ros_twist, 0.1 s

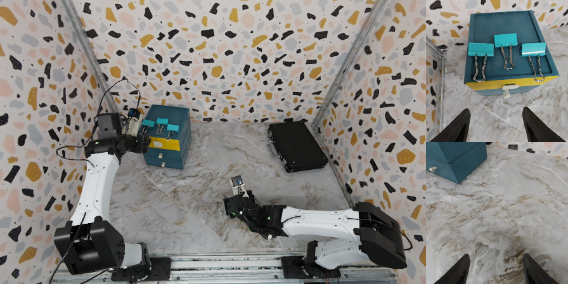R 227 -28 126, 78 27 -57, 33 -94 1, 61. L 386 328 274, 74 -17 -65, -22 -98 0, 61. Camera -147 76 874, 66 -3 -75, -1 -100 3

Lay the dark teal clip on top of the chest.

finished: true
